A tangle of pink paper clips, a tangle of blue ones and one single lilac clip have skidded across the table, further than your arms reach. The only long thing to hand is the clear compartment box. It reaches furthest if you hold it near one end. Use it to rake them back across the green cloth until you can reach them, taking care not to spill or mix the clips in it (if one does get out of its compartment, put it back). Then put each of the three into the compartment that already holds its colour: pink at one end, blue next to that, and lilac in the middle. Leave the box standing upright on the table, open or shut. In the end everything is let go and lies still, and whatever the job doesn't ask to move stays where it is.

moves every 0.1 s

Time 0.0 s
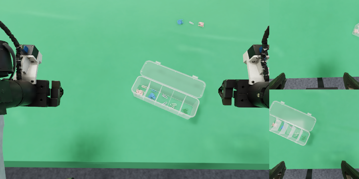C564 R575620309500587549600500499093 L439623309502589546600500497093

R496507501502495501495
R492514501503489501495
R487522502506482502489
R483521503510477503491
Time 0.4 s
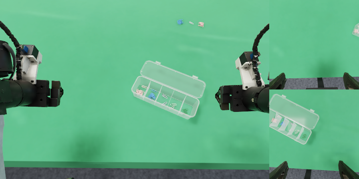C564 R573628308495588547600502508083 L439623309502589546600500497093

R480520506513473503488
R478518508515471503492
R477518510515470504488
R477518510515470504491
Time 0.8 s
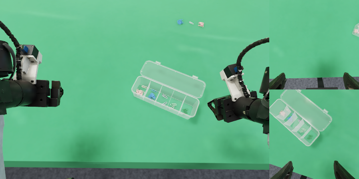C564 R569638308482585550596504529069 L439623309502589546600500497093

R477518510515469504487
R476518509516469504492
R476517508516469504488
R476518507516469505492
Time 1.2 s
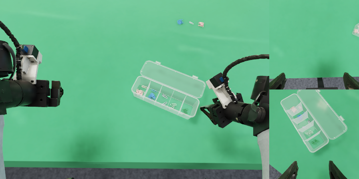C564 R563647310465580549584504554053 L439623309502589546600500497093

R476519507515470505488
R476522506514470505491
R476523505514470506487
R476524504514470506492
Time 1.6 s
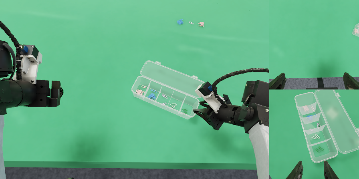C564 R557658311448573544564500577035 L439623309502589546600500497093

R479524503513474506490
R482522502511479505494
R485517501509484505500
R487512501508487505500
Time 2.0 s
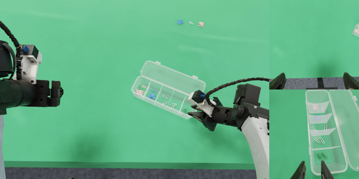C564 R554668312439569539549495587028 L439623309502589546600500497093

R488509501506490505500
R489507499504492505500
R490506498503494505500
R490505497502496505500
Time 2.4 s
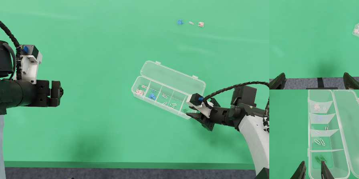C564 R554671313437568538545491589028 L439623309502589546600500497093

R491506496501496505500
R491506497500497505500
R491506497500497505500
R491503496499497505500
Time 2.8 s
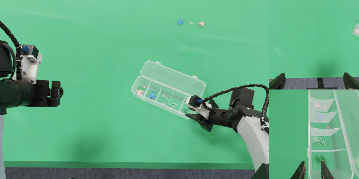C564 R554674313437568539544490589028 L439623309502589546600500497093

R491500496499497505500
R491498496499497505500
R491497496499497505500
R491497495499497505500
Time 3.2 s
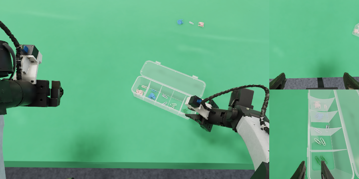C564 R554675313437567539544490589028 L439623309502589546600500497093

R491497495499498505500
R492497496499498505500
R494498497499499504500
R496500497498499503500
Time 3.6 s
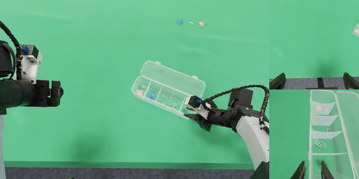C564 R552674313434565538543490590028 L439623309502589546600500497093

R497500497
R499501497
hold
hold
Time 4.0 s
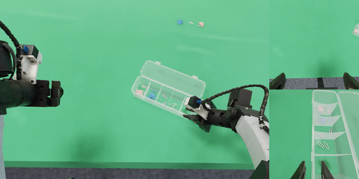C564 R551674312433564536542493590028 L439623309502589546600500497093

hold
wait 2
R501504502
R500508502
R499513503
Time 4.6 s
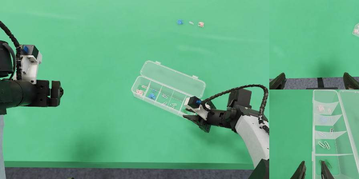C564 R551675312433565536542494591028 L438623309502589546600500497093

R498515503501500499500
R498513504
R498511505
R499508505
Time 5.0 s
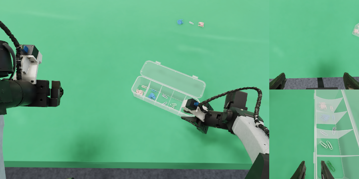C564 R550679312432565535541493591028 L438623309502589546600500497093

R499508505
R498508505
R498509505
R499507504
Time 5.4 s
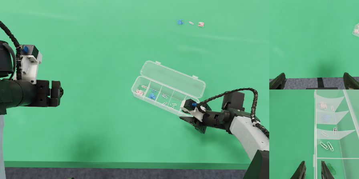C564 R549680312432564535541493591028 L438623309502589546600500497093

R501505503
R501504503
R501504502
R501504501
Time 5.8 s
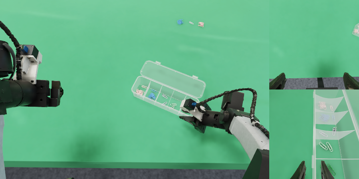C564 R549681313432564536541492591028 L438623309502589546600500497093

R501504501
R501504500
R501503500
R501503499
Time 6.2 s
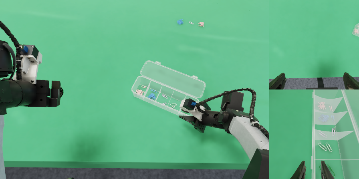C564 R549681313432564537541492591028 L438623309502589546600500497093

R502503499
R502503499
R502503499
R502503499
R502503499
R502503499
R502503499
R502502500
R501502500500500499472
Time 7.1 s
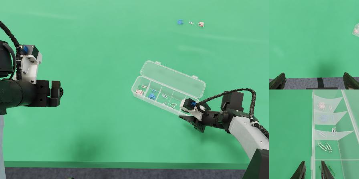C564 R549681313432564537541492591028 L438623309502589546600500497093

R501502500500500499472
R500502497498500500490
R500503496498500500495
R500503496498500500495
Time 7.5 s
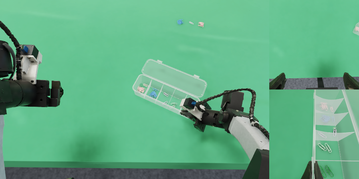C564 R549681314433564538542490590005 L438623309502589546600500497093

R500503496498500500495
R501497498
R502490500498501500495
R505479504498503499495
R508468508499504499495
R514458517500509500495
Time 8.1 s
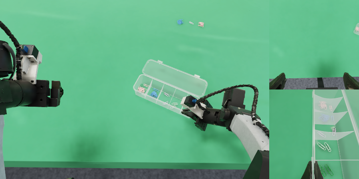C564 R551679315435567536544494590005 L438623309502589546600500497093

R519451526502512500495
R524452536505516501495
R526454543508518502495
R517461535510513503495
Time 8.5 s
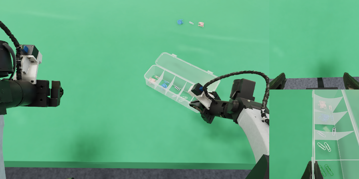C564 R558673321445571543558497581005 L438623309502589546600500497093

R518466539511514503495
R521468545512515503495
R522467548513514502495
R526464553515515501495
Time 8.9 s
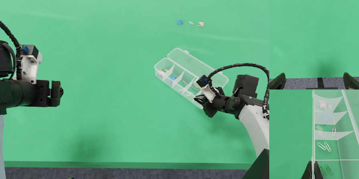C564 R564673328452573549571499571005 L438623309502589546600500497093

R528462556516517500495
R525463552516515500495
R527462554516516499495
R529461556516517499495
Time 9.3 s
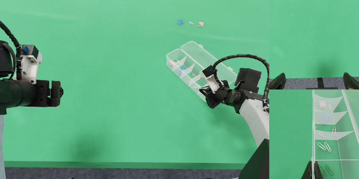C564 R571673338463574557582498557005 L438623309502589546600500497093

R527460553516515498495
R528460555517516498495
R529459556517517497495
R527458553517515497495
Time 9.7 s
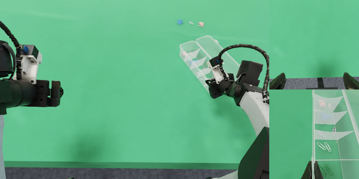C564 R578673346474574562590496543005 L438623309502589546600500497093

R529457555517516497495
R528456557517516497495
R524456554517514497495
R524456557517514496495
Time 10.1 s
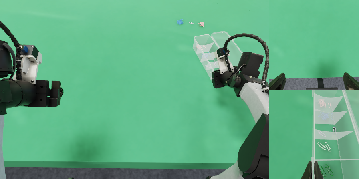C564 R587673356488575565597493525005 L438623309502589546600500497093

R524456558517515496495
R524456559517515496495
R524458561517514496495
R523459562517513496495
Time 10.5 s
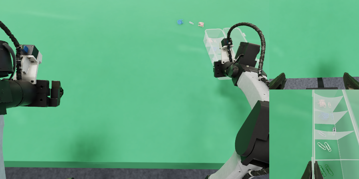C564 R595674369503575566599490507005 L438623309502589546600500497093

R522460564517512496495
R515459551516508497495
R510463550515505497495
R507465552514504498495
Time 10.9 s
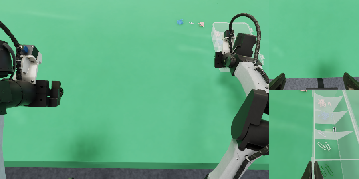C564 R600675380512573567599488496005 L438623309502589546600500497093

R507469559514503497495
R504475560513502498495
R503479557511501498495
R501480550510500498495
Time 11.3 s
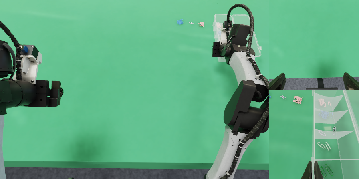C564 R602677395515571569599487492005 L438623309502589546600500497093

R500485541509499499495
R499488533507499499495
R499490528506499499495
R497490523505499499495
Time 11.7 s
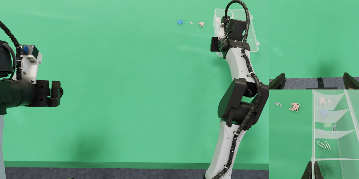C564 R603680404517569570599486490005 L438623309502589546600500497093

R496491518505498500495
R496492515504498500495
R496494514504498500495
R495495514503497500495
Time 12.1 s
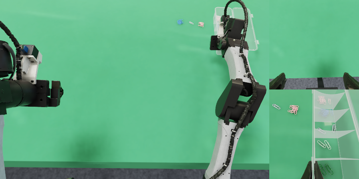C564 R604680406518569570598486489005 L438623309502589546600500497093

R495497512503497500495
R495499512503497500495
R494501511502497501495
R494503512502497501495
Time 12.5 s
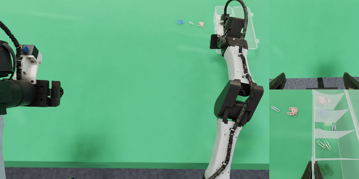C564 R604680408518568571598486489005 L438623309502589546600500497093

R493503510502497501495
R493504506501497501495
R492504505501497501495
R492503505501497501495
R492503505501497501495
R493503505501497501495
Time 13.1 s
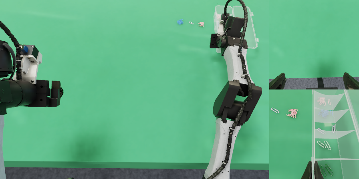C564 R605680409518568571598485489005 L438623309502589546600500497093

R493503505501497501495
R493503504
R494503503
R494503502
R494503502
R494503502
R494503502
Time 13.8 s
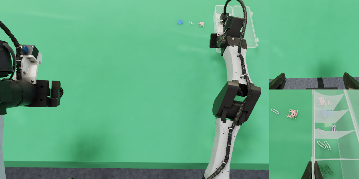C564 R604680410518567572598485489005 L438623309502589546600500497093

R487503501499495501506
R481501500497492501500
R466502500495486501500
R454503499494481502500
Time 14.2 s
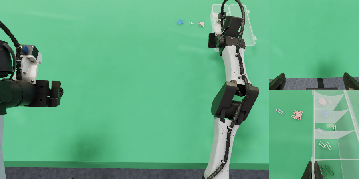C564 R601680411515567573599484495006 L438623309502589546600500497093

R454503497493481502500
R452505496494483502500
R455506496495485502500
R455506495495488502500
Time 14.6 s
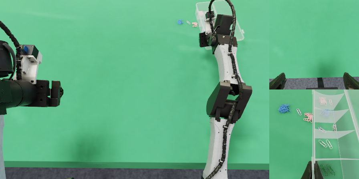C564 R589681413505568573598484508006 L438623309502589546600500497093

R451505494494488502500
R447506493494489502500
R448504492494489502500
R461503491494491502500
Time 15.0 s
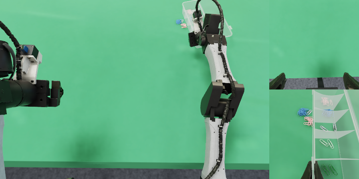C564 R576681415498567574597483517006 L438623309502589546600500497093

R469503488493492502500
R477503487493492502500
R480502487493492502500
R480501487493492502500
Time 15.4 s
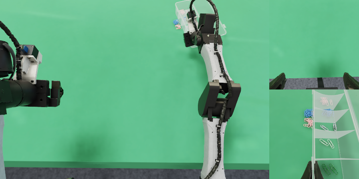C564 R569681415493568573596484524006 L438623309502589546600500497093

R478502487494491501500
R480502488495490501500
R482502488495490501500
R483502487494489501500
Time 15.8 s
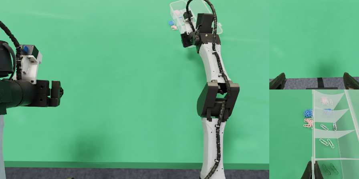C564 R565681415489568572594483530006 L438623309502589546600500497093

R482501486494489501500
R482502485494490501500
R486502487495492501500
R489502487495494501500
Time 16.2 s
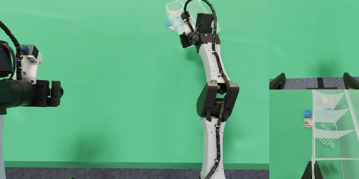C564 R563681414485568572592483536006 L438623309502589546600500497093

R490503487494495501500
R491503487494496501500
R500500500500500500500
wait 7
R491502494498495502500
R481505489496490503500
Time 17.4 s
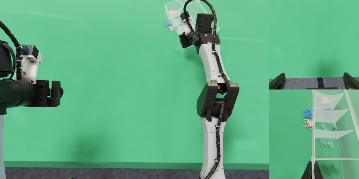C564 R562681414483568572591483538006 L438623309502589546600500497093

R475506484495485503500
R471506478493482502500
R468506473492480501500
R466506470491479500500
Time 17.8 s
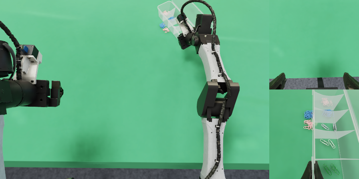C564 R558681413474567570585482549006 L438623309502589546600500497093

R466506465491476500500
R468506460491474500500
R471505455491474500500
R473504453491474500500
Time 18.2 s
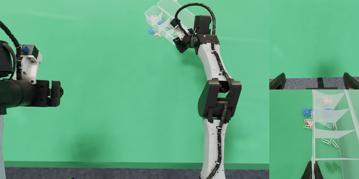C564 R551681408462568563574481565006 L438623309502589546600500497093

R475505451491476500500
R476505450491477500500
R476505449491479500500
R475505449491480499500
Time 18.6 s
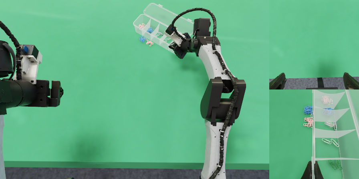C564 R544681397449569551556481581006 L438623309502589546600500497093

R476503448492482499500
R476502447492482499500
R478502446492483499500
R480501448492484498500
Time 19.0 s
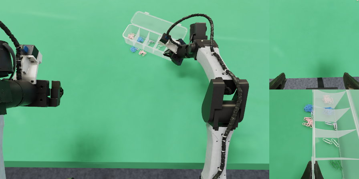C564 R536681385441570541541482590006 L438623309502589546600500497093

R483501447493485498500
R485501446493485497500
R487503445493485497500
R489501445493486497500
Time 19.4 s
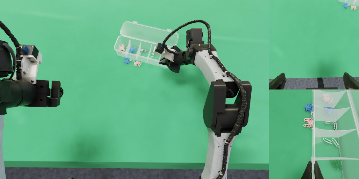C564 R530681373436571531526482595006 L438623309502589546600500497093

R491500445494486497500
R493502443493487497500
R495501443494487496500
R497501443494487496500
